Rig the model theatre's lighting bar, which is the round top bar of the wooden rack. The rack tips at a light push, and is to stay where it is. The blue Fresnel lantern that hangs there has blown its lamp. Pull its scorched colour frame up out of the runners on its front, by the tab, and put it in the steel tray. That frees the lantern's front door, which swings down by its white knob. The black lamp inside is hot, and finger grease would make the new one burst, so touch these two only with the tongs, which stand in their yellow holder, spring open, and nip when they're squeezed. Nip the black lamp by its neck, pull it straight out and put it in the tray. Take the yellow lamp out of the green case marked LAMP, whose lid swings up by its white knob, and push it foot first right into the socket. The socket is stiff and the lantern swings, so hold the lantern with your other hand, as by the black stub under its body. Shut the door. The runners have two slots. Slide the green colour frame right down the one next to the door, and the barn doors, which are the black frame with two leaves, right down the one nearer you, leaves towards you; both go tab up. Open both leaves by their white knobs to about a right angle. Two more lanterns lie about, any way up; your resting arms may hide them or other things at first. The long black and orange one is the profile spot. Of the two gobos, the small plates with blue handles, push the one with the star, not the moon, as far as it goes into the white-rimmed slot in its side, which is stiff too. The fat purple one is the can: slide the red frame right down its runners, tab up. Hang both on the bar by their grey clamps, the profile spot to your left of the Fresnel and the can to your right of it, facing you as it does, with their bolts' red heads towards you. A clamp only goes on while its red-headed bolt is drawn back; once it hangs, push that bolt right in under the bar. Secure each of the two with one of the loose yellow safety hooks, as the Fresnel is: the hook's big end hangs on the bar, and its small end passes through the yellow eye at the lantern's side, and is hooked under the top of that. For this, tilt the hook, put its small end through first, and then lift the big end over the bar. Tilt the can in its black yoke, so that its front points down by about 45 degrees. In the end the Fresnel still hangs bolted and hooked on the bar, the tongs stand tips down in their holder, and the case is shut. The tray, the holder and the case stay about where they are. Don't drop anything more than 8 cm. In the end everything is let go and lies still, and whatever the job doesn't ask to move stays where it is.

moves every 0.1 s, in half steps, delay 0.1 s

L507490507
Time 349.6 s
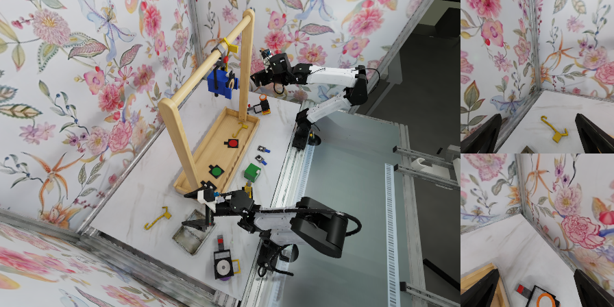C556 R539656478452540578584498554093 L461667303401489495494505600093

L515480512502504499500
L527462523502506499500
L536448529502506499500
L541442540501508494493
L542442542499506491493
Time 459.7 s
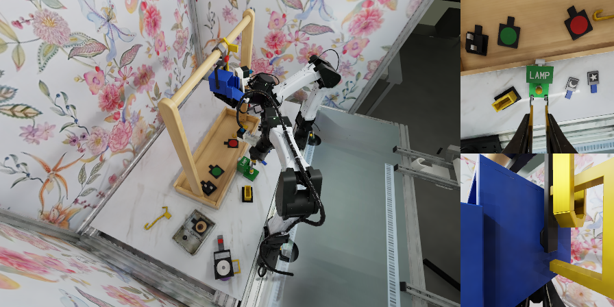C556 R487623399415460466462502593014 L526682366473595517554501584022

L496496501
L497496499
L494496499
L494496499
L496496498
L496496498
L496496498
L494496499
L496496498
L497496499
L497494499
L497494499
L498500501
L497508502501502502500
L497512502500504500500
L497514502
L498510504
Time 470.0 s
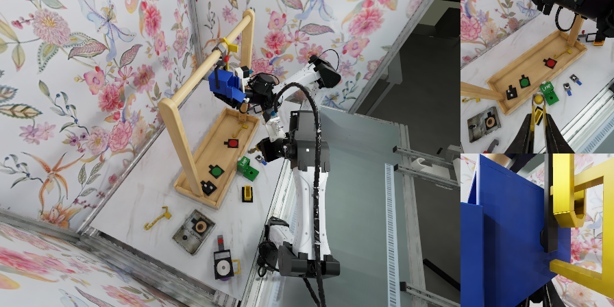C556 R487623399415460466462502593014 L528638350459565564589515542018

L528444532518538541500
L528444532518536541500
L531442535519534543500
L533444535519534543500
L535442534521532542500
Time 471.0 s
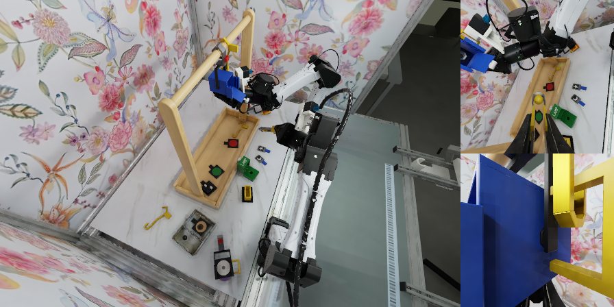C556 R487623399415460466462502593014 L543629362469542585581559500018

L536436536522520548500
L537438538521518549500
L533438538519512550500
L527436537519508550500
L518434534519500550500
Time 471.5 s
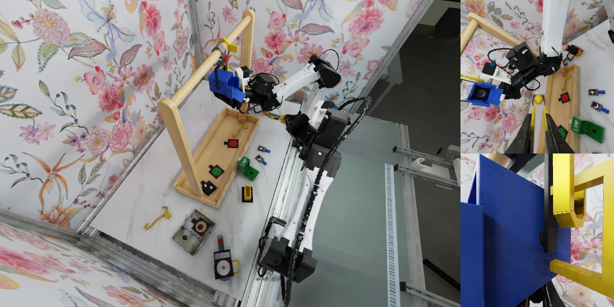C556 R487623399415460466462502593014 L549624369471531590560580492018

L509434532519496550500
L496436529518488548500
L484436527517482547500
L471436522513472542500
L459438518511466538500
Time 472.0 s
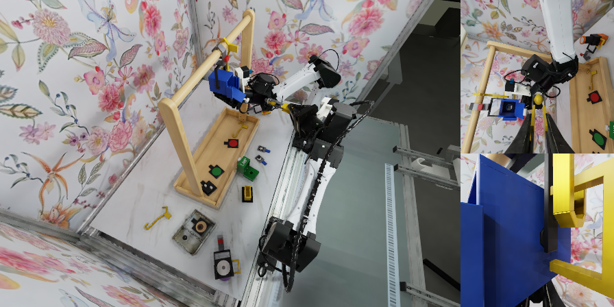C556 R487623399415460466462502593014 L550618377459516590527596495018

L443438509511462534500
L431432501512458528500
L427430491513458520500
L437434489513462513500
L453440488514472507500
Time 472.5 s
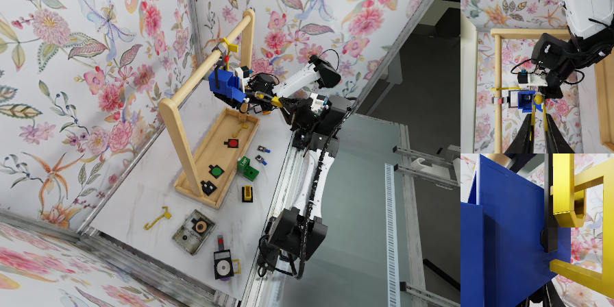C556 R487623399415460466462502593014 L540615380437508578505600494018

L461446488515478504500
L466452489516482502500
L469456494516484499500
L477458494515488497500
L481460496517492496500
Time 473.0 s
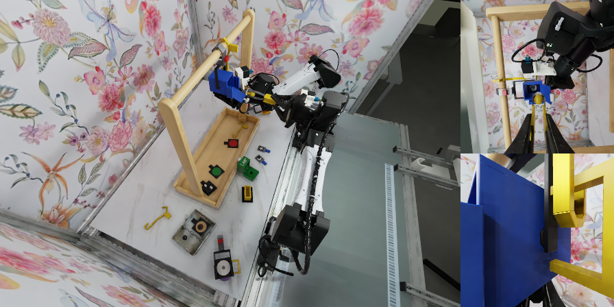C556 R487623399415460466462502593014 L534613380429505570500600493018

L482460498516494494500
L481460501517496493500
L483462504516498494500
L491466501516500494500
L497466499516502494500
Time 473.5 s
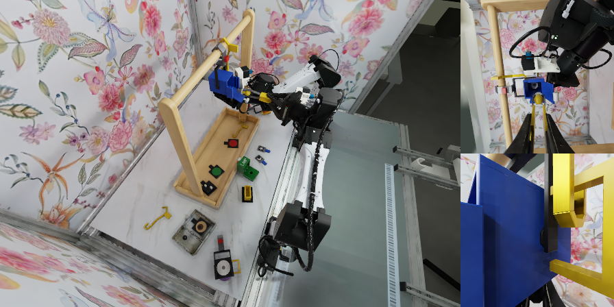C556 R487623399415460466462502593014 L531612381426504567500600493018

L502466499516502494500
L501464497516502494500
L501464497516502494500
L501464497516502494500
L501466497516502494500
L501466497516502494500
L501466497516502494500
L501466497516502494500
L501466497516502494500
L501466497516504494500
L501470497516502494500
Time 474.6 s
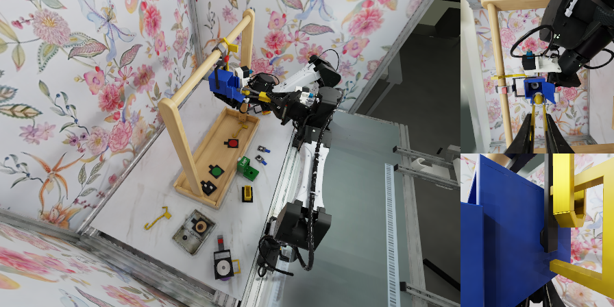C556 R487623399415460466462502593014 L531611381426503567501600496018

L501480497512502497500
L501486497508502497500
L501488497506502498500
L499490496
L499490496
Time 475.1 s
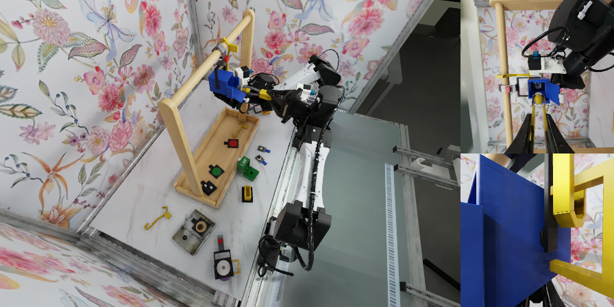C556 R487623399415460466462502593014 L531609381427502568501600498018

L499490496
L499490496
L499490496
L499490496
L499492496
L498494497
L498494497
L498494494
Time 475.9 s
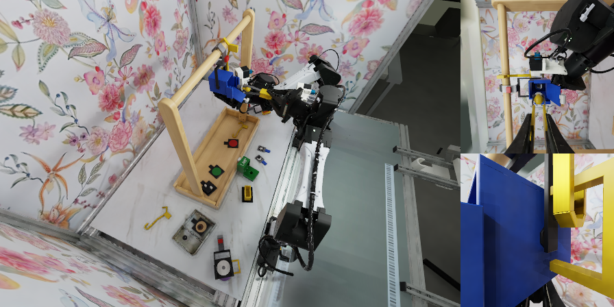C556 R487623399415460466462502593014 L531609381427502568502600500018

L493496500503498498500
L487496506
L482496509505496497500
L482496512
L484498516
L485500517
L484500516
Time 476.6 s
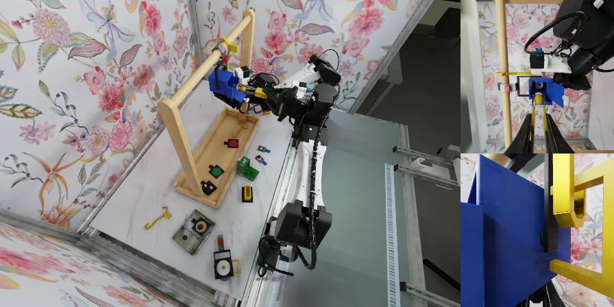C556 R487623399415460466462502593014 L527608382425501566502600500018

L485500517
L484500516
L485500517
L485500517
L483498518
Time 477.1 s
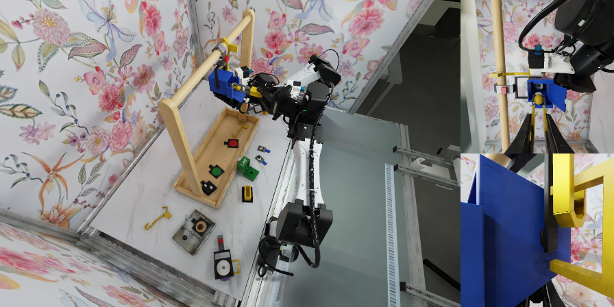C556 R487623399415460466462502593014 L523609384425502566502600500018

L483498518
L483498518
L485500517
L485500517
L487498516
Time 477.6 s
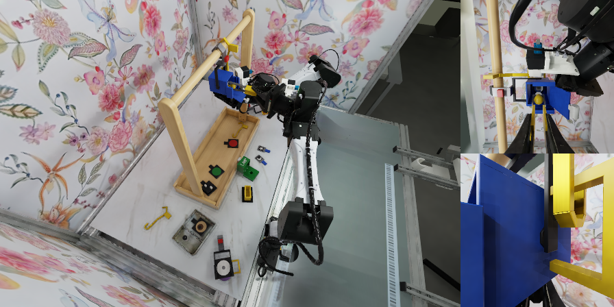C556 R487623399415460466462502593014 L518609386425502566503600500018

L487498516
L490498514
L490498514
L488498515
L490496514
